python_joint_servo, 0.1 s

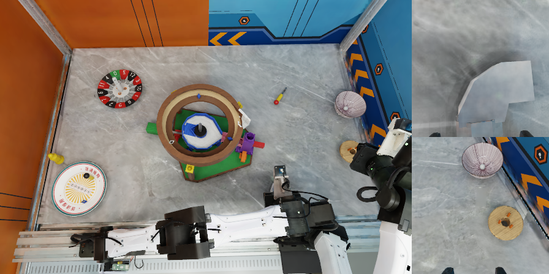R joints -24 45 55 -55 0 1, 214 -403 242, 65 -30 -70, -42 -91 0, 29. L joints -84 144 127 -60 -26 -83, 132 -216 42, 45 -14 -88, 0 -99 16, 56. Camera 33 21 837, 36 -1 -93, -3 -100 0
right.servo_j([-0.424, 0.779, 0.954, -0.957, 0.000, 0.018])
right.gripper.move(0.029)
left.servo_j([-1.468, 2.514, 2.210, -1.052, -0.448, -1.456])
left.gripper.move(0.056)

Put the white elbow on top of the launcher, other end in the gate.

right.servo_j([-0.417, 0.789, 0.955, -0.958, 0.006, 0.016])
left.servo_j([-1.460, 2.530, 2.180, -1.007, -0.434, -1.436])
